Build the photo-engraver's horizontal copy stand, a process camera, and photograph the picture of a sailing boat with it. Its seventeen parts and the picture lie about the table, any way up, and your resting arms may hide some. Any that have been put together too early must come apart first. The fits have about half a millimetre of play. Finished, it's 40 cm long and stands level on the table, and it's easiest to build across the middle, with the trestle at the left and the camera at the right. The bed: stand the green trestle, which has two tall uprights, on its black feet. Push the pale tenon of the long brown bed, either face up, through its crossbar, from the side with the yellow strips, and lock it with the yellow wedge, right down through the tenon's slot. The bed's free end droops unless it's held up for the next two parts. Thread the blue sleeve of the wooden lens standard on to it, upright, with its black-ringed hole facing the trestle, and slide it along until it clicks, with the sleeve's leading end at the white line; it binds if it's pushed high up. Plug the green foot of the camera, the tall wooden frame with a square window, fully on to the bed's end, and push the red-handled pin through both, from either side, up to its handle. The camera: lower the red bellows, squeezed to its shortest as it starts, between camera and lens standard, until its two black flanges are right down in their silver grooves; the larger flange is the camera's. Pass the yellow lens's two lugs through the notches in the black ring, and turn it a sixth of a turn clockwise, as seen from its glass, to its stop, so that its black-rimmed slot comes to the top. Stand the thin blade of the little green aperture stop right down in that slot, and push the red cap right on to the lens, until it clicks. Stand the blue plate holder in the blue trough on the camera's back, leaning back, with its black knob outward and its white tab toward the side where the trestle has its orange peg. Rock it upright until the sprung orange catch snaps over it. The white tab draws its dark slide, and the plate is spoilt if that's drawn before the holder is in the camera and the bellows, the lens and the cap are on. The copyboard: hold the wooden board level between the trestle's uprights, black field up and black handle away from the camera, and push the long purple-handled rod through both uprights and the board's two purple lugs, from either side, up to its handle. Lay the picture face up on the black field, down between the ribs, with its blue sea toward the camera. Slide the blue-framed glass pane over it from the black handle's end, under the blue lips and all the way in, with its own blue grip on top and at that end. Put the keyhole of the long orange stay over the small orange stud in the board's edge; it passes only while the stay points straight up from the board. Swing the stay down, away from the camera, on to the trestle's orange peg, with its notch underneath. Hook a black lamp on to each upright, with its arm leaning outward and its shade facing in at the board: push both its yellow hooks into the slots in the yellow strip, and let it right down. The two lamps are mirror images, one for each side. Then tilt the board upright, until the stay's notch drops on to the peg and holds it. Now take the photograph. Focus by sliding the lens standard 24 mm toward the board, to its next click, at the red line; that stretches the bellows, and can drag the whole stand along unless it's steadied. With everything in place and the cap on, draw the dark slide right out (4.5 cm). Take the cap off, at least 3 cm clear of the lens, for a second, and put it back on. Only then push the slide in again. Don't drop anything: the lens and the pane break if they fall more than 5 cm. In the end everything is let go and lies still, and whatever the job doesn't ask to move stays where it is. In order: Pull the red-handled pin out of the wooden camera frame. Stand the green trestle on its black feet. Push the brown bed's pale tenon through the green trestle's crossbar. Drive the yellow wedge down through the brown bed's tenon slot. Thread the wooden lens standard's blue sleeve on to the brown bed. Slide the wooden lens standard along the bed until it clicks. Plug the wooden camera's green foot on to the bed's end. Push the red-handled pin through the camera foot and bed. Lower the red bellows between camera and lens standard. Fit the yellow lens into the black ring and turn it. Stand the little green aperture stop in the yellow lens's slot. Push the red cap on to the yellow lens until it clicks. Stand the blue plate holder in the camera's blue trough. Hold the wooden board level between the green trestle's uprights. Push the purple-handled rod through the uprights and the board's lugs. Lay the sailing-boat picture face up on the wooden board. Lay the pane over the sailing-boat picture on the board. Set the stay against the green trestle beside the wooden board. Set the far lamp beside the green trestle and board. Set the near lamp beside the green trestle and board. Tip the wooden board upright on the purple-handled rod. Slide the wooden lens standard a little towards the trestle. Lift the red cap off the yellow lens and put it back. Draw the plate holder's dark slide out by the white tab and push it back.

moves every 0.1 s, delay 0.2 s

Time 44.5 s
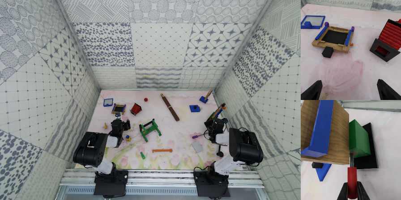C551 R616719367522555581553563443013 L445715368494550586600496509088

R489500487
R490500488501501502490
R493500491
R493500492
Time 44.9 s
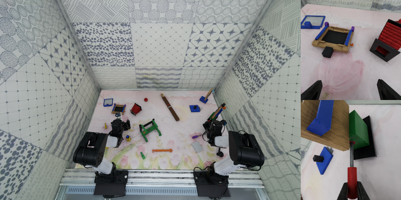C551 R613719364522555581553563443013 L445715368494550586600496509088

R493500491
R493500491
R494499492
R495499493502500502490
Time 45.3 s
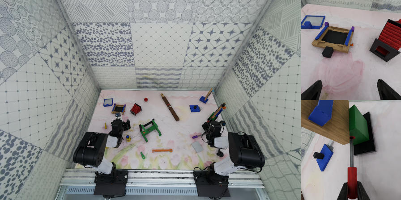C551 R611719363522555581553563443013 L445715368494550586600496509088

R496499494
R497499495
R497497497
R497497498
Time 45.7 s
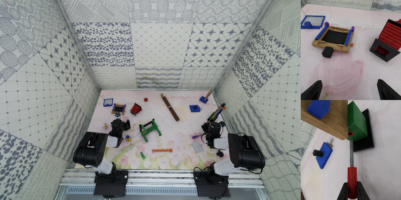C551 R610720362522555580553562443013 L445715368494550586600496509088

R497497498502500502490
R498497498
R498497500
R498498500
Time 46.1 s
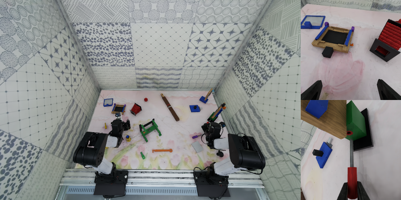C551 R610719361522555581552563443013 L445715368494550586600496509088

hold
hold
hold
hold
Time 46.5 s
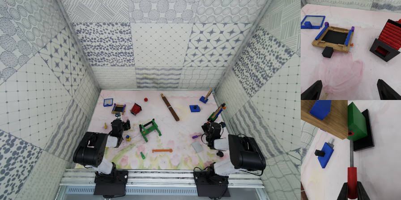C551 R610719361521554581552564444013 L445715368494550586600496509088

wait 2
R499502491497501500490 L499500490498499500500
R498503481494501500490 L499499480496498500500
R495500468491500496490 L502482481499495496500
R494498459489500492490 L504467488503493493500
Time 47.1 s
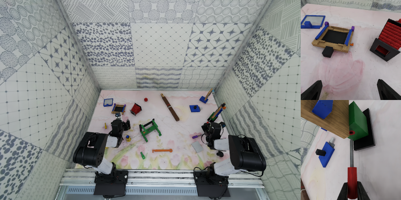C551 R609718360520554582552565444013 L445715366494551586600496509088

R483504455485493481490 L509450511509490488500
R474513453480486470490 L512441529512488485500
R469522455477480464490 L515434542515488482500
R472525455478479461490 L515432543516488481500
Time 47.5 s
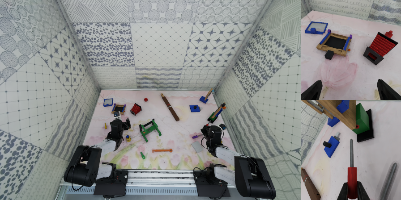C551 R600712350518554582564557448013 L449700368494543590598486514088

R473523460480476464490 L515437539514488479500
R470520463482472466490 L516440536513489479500
R465516468484468472490 L521442533510489477500
R459512471486465476490 L524445530508489475500
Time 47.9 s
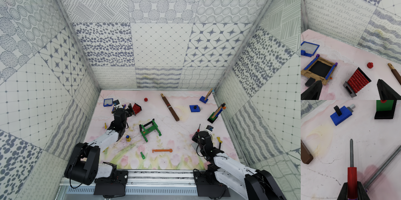C551 R584716340510561578591527468013 L456676382492527596592464517088

R454508474488464481490 L538472522497491477460
R448504477491463484490 L550500514487493479460
R457508482494470489490 L556536499476495486465
R468514485496478492490 L555559487469496493485
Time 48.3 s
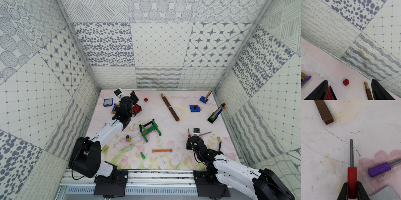C551 R567719331491569572600508505013 L469659391493522597579442519049

R487518491496488493490 L547568474467495500492
R497518494497495495490 L542567466467494504500
R503513497498498496490 L537561456469492508500
R503508498499499497490 L533556450471491512500
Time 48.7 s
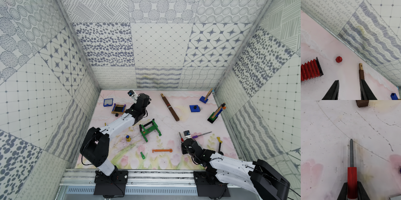C551 R560723327483574566597502523013 L490675387496550587577446534034

R501503500 L527550442474490516500
R501503500 L521545436476490520500
R502504499 L513536430480490526500
R503504499499500497490 L508528427483491530500
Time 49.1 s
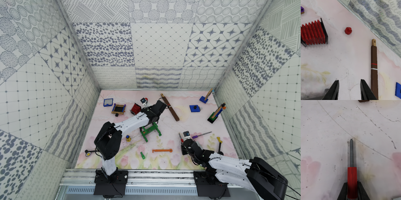C551 R560724327483573566597502523013 L507690371489570571580464548034

R503503499 L503517434489493530500
R502502499 L499509443494496529500
R502501500 L494503460498498523500
R502501500 L494499474500499518500
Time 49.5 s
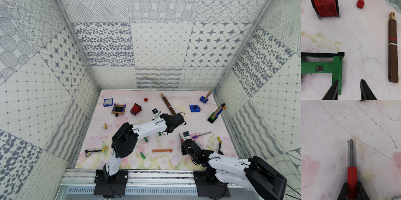C551 R560725327483574565597501524013 L518698351473575560584488552034

R503500501 L490497487501499514500
R502500501 L488496495501499511500
R502500501 L486497498501499510500
L488498499501499509500
